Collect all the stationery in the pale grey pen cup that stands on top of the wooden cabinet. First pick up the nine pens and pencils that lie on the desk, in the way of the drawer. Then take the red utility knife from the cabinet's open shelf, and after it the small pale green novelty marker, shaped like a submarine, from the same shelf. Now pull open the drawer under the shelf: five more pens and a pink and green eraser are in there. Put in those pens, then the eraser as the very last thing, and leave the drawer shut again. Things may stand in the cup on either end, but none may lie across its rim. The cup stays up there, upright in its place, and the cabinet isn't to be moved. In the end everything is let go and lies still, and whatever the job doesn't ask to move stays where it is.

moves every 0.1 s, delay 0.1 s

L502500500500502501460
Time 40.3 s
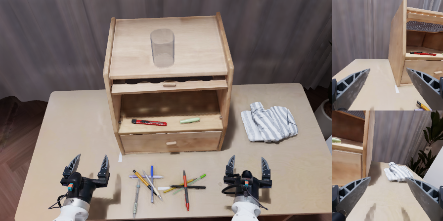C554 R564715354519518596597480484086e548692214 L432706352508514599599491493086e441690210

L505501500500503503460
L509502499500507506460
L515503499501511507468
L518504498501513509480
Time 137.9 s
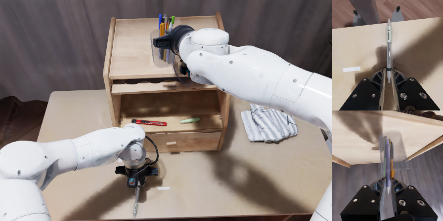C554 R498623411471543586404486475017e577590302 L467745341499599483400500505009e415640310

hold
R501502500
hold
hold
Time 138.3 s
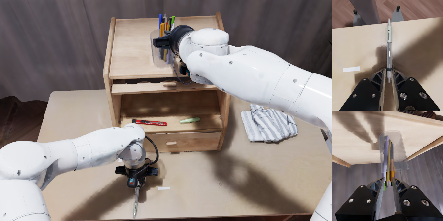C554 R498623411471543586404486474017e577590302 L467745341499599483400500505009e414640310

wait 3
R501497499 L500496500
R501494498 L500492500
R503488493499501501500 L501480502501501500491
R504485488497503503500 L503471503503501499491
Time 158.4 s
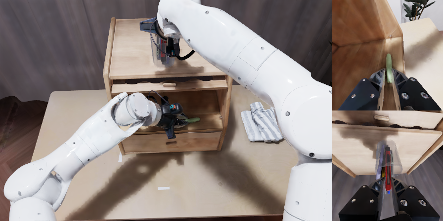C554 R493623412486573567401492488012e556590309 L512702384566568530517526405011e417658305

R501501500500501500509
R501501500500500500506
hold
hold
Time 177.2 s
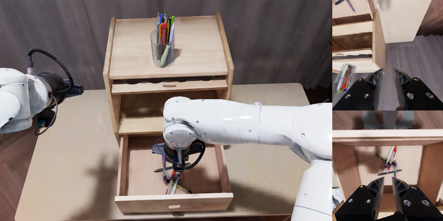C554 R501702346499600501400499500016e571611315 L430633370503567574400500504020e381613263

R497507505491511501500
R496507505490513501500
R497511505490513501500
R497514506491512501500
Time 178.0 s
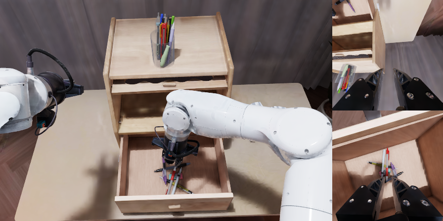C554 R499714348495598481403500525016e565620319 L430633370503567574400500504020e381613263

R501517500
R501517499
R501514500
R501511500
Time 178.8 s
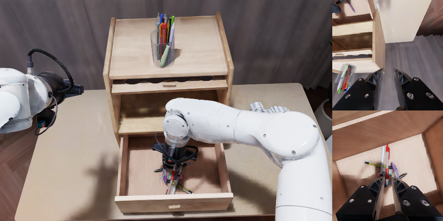C554 R499724348495598480403500526016e562625320 L430633370503567574400500504020e381613263

R501508500
R501505500
R501502500
hold
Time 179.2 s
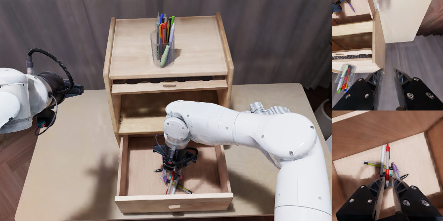C554 R499726348495598480403500526016e562627320 L430633370503567574400500504020e381613263

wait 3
R500505500
R500511500
R501515499500501500500
R501514500
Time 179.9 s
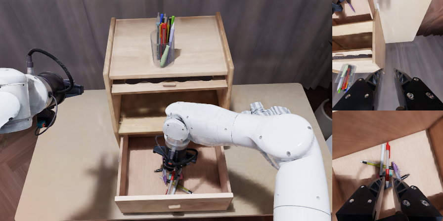C554 R499729349495598480404500526016e561628320 L430633370503567574400500504020e381613263

R501512500
R500509500
R500508499
R500507500
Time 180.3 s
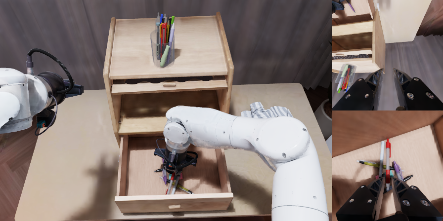C554 R499733349495598480404500527016e560630320 L430633370503567574400500504020e381613263

R500508500
R500505500
R500505499
R500505500
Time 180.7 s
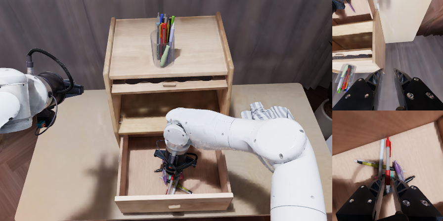C554 R499736349495598480404500527016e560632320 L430633370503567574400500504020e381613263

R500504500500500500483
R500501500500500500483
R500500500500500500492
R500500500500500500492
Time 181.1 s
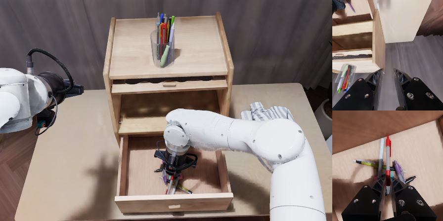C554 R499736349495598480404500527009e559632320 L430633370503567574400500504020e381613263

R500500500500500500492
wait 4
R500497502
R500494505
R500483510
R499473513
R500466514
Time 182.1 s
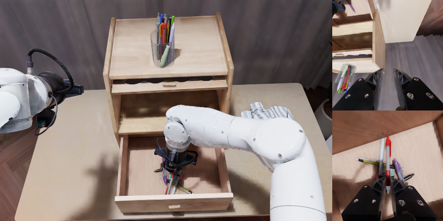C554 R499732350495598480404501527009e559631320 L430633370503567574400500504020e381613263

R501464512
R502465511
R502465507502500501491
R503464505504499501491
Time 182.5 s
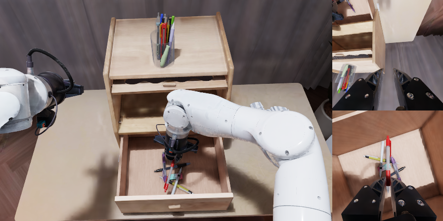C554 R500719355495598481404500527009e560624320 L430633370503567574400500504020e381613263

R503462504505499500491
R502473503503499500491
R503473502505498500491 L502503499
R505468500508498500491 L504506497498501501500
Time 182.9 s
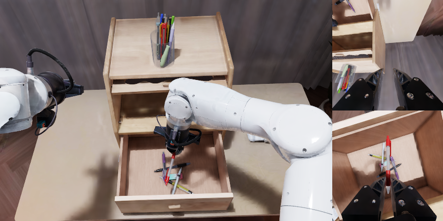C554 R501707356495599486403499525009e564616318 L430633370503567574400500504020e381613263

R505461501510497500491 L505509497
R503473500506498500491 L503507498
R503473500507498500491 L507513495496501501500
R505468499509497500491 L511519493494501501500
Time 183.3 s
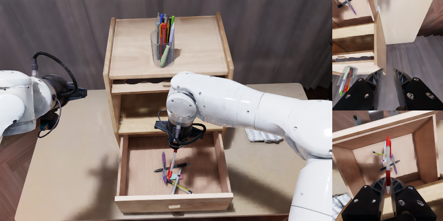C554 R503695356496600497403497522009e570608315 L432635369504568573400499506020e381613263

R505461499511496501492 L513522492494501501500
R504473499508498500492 L509516494496501501500
R503473500508498500491e508480487 L511519492495502501500
R504467500509497500492e509478484 L516526489492502502500
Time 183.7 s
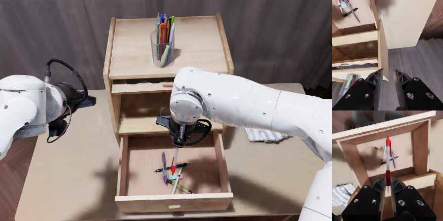C554 R504683356495600509402494518009e575601310 L437642366504573568400499508020e382611265

R505461502511497500492 L519531488491502502500
R504474501508498500491 L512521492494502501500
R501474503508498500491 L512521491494502502500
R500468507510497500491 L517526489493502502500
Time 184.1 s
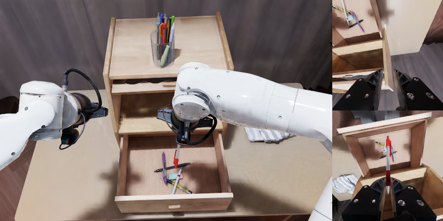C554 R506670357495597522401492513009e579594304 L444652362505580560401498511020e384609269

R498462509512496500491 L520531487491503502500
R499476505507498500492 L512520492494501501500
R497477507507498500491 L513518494495501501500
R496471512509497500491 L518523492493502502500
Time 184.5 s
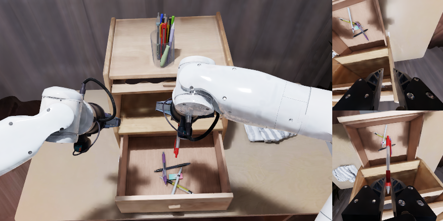C554 R505659360494594533401491508009e580590301 L450660359505585553401497514020e386607274

R493464515511497500491e496485491 L522527490491503502500
R495476511508498500491e495488493 L514518494494501501500
R495476512508498499491 L516517496494501501500
R494472515509497500491 L522521496493502502500
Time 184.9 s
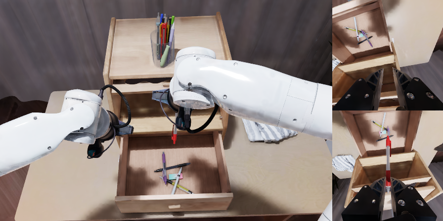C554 R503648365493589544401490503009e579586298 L458668356505589545402497518020e391604281

R491466517511497500491 L526524494492503502500
R494476511508498500491 L517517496494501501500
R493476510507497500491 L517516497494501501500
R493470514509497500491 L522520496493502501500e519504523
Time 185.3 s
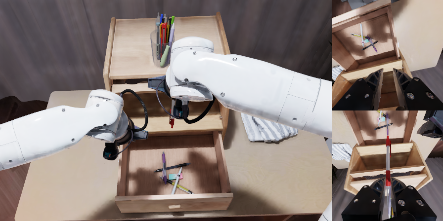C554 R500637371491583555400491497009e577583297 L467676354504594535402496521020e399602291

R491465517511497500491 L526523495492502502500e522506526
R494476511508498500491 L518516497494501501500
R494476510507498501491 L518515497495501501500
R493470514509497500491 L523519496493502501500
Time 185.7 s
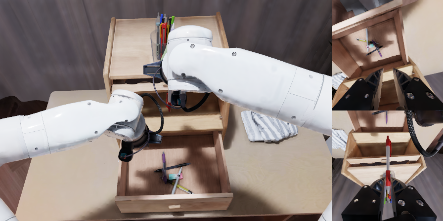C554 R498627376489576564401491493009e576582296 L475683353503596527403497524020e406603299

R491465516511497500491 L527523494492503502500
R493476511508498500491e498501502 L518516497494501501500
R494476512508497500491e499502503 L518515497494501501500
R493473516509497500491 L523519497493502501500
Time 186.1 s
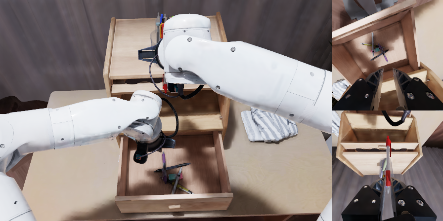C554 R495616382486567573401493488009e574581296 L484690351502598518404497527020e415604306

R492469518510497501491 L528523495492503502500
R494479511507498500491 L518515497494501501500
R495481515507498500491 L516516497495501501500e517515511
R492478523510496500491 L520521497494501501500e522520513
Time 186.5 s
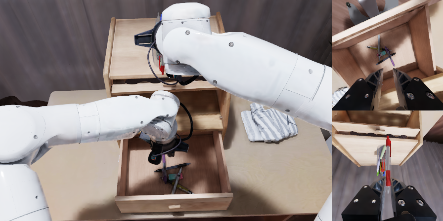C554 R492605389483556581402495483009e572581297 L494698350501600508405498531020e427608313

R492478528511497500491 L526527493492502501500
R496489517506499500491 L514516498495501501500
R496492518506498500491e496507509 L509519499497501501500
R495488526509497500491e494510512 L510528499497501501500
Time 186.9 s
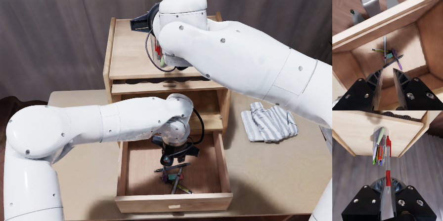C554 R489598398480545587402498478009e569582299 L502706349500600501406499533020e435615317

R494490528508498501491 L511533495496501501500
R496494515504499501491 L505519498
R498497509502499500491 L501516500
R498496510503499500491 L500518501
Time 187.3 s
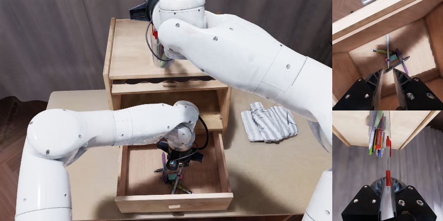C554 R488594406477538590403499476009e567584302 L505715348499600498406500534020e439620318

R498498510503499500491 L499520498
R498498508 L500515499
R499498506502500500491 L500512499
R500498505 L500510499
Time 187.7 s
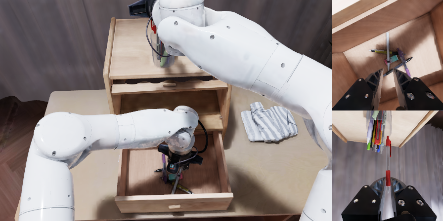C554 R487593409476535590403500475009e566585303 L505721348499600498406500534020e440623319

R499500502 L499509499
L499509500
L500509500
L500509499
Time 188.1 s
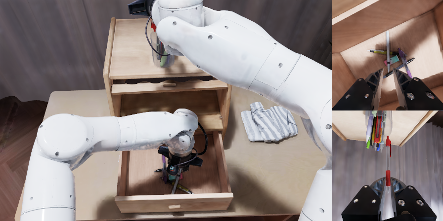C554 R487593410476534591403500475009e565585303 L505724348499600498406500534020e440625319

L500506499e499508500
L499503500e499507500
hold
hold
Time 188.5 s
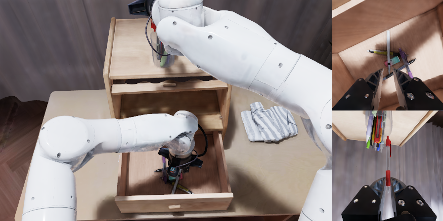C554 R487593410476534591403500475009e566585303 L505725348499600498406500534020e440628319

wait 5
R500510499501500500491 L500506500
R501520498502500501491 L501511501
R502533499 L502516500499499500500
R502538499 L501517500
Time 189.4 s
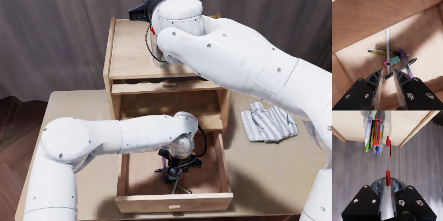C554 R486598410476532592403499475009e567586304 L505728348499600498406500534020e441630319

R501534499 L500515500
R501530500 L501511499
R502525501e506513507 L501509499
R502524501e506513506 L501507499
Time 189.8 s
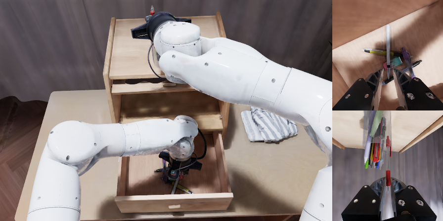C554 R486610410476532592403500475009e569590306 L505733349499600497406500533020e442633319

R501519500 L500506499
R500511500 L500504499
R501508504496500500491 L500503499
R502506506494500501491 L501503500
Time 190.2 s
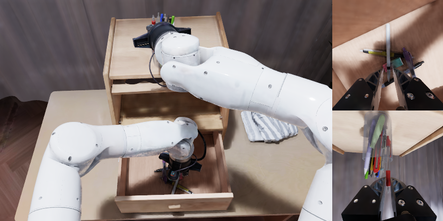C554 R487617410476535591403499475009e570593308 L505735349499600497406500533020e443634319

R501504507494500501491 L501504499
R500504506494500501491 L501504499
R499502504497500501491 L501502499
R499501505497500501491 L501501499500500500480
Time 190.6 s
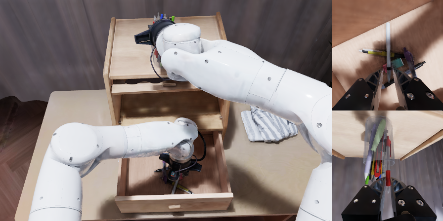C554 R487618412476541588403497475009e568594308 L505736349499600497406500533020e443635319

R499502506495499500491 L500501499500500500480
R500500505496500501491 L500501499500500500492
R500499502498500501514 L500501499500500500494
R499500500499500500509 L500501499500500500494
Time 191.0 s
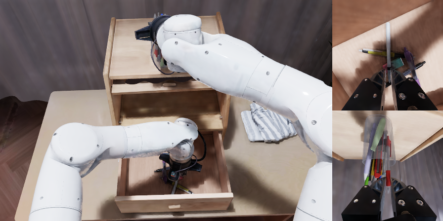C554 R487619414475545586403495475010e567594309 L505736349499600497406500533007e443635319

R499500500500500500506 L500500499499500500494
hold
hold
hold
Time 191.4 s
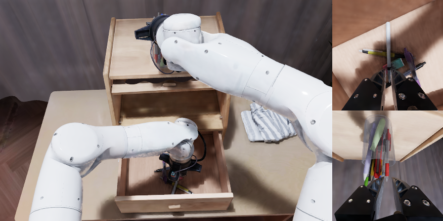C554 R487619414475546585403495475018e566594309 L505736348499600497406500533007e443635319

hold
hold
hold
hold
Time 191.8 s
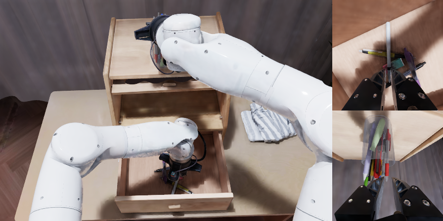C554 R487619414475546585403495475018e566594309 L505736348499600497406500533007e443635319

hold
R501497499 L500496502
R501494498 L500493503
R504489491499500500500 L499480507
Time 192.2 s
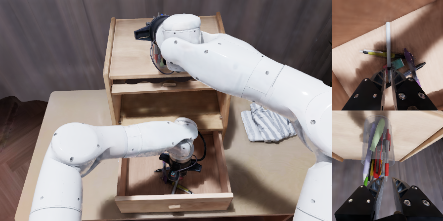C554 R487619414475546585403495475018e567594309 L505736348499600496406500533007e443634319

R507485485498500500500 L498470508
R511488479496501499500 L497464509
R513493475494501499500 L496464506502500499494
R512495475495500499500 L496465506
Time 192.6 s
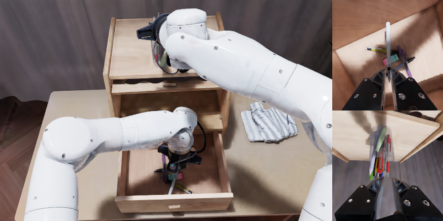C554 R490615407476551583403495476018e570591306 L504724350499600496406500533007e441628319

R515500474494500499500 L493465505503500499494
R517507472493501498500 L490464504504500499494
R518509472493501498500 L488464503505500499494
R510505482495500499500e513504495 L494477502504500499494e485492496
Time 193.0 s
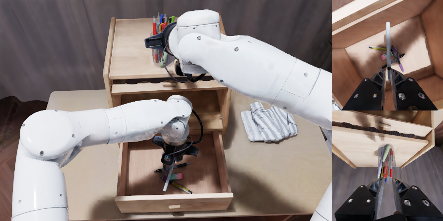C554 R497618395479560577403495477018e578589301 L500709352500600501405500533007e433619317

R512507483495500499500e514505496 L491479502505500498494e480494494
R515514477493501499500 L485474501507500497494
R519516473493501499500 L481467504509500497494
R512508482496500499500 L489478502506501498494
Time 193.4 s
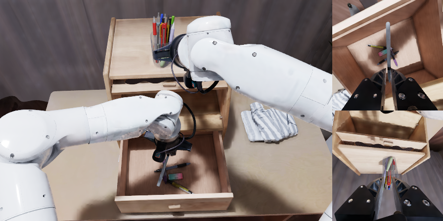C554 R502622387480566572403494478018e583590299 L495700353503600508405500532007e425615314

R513510483495501499500 L488479501507500498494
R515514477493501499500 L483473501509500498494
R518516474492501498500 L480467503510500497494
R513510483495500498500 L488479502507500498494e479498488
